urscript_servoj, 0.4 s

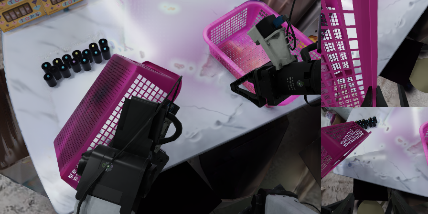R joints -38 67 83 -83 -40 -28, 238 -278 313, 64 32 -70, 9 -93 -34, 56. L joints -50 90 92 -66 -8 19, 254 -36 242, 38 -23 -90, -87 -42 -26, 7. Camera 67 31 818, 38 -24 -89, -54 -84 0
servoj([-0.6672, 1.1748, 1.4521, -1.4414, -0.7053, -0.4816]) # right
rq_move(101) # right
servoj([-0.8749, 1.5749, 1.6010, -1.1581, -0.1481, 0.3281]) # left
rq_move(236) # left

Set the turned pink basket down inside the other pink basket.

servoj([-0.6187, 1.1353, 1.4221, -1.4035, -0.7427, -0.3914]) # right
rq_move(103) # right
servoj([-0.7433, 1.6838, 1.9107, -1.2188, 0.1449, 0.1716]) # left
rq_move(255) # left
